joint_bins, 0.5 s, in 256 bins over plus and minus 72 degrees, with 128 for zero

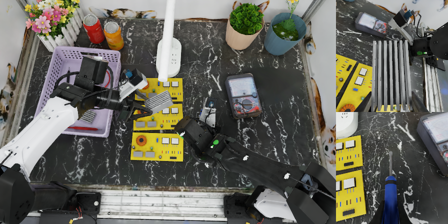R joints 50 82 40 -19 36 52, 274 -129 77, 70 -6 -71, -15 -99 -6, 17. L joints -20 86 63 -34 55 26, 272 53 202, 1 -88 -47, -90 -21 37, 44. Camera -2 -3 895, 35 -1 -94, 2 -100 2

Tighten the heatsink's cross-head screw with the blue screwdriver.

130 152 123 147 144 138 0 130 142 142 117 116 159 0
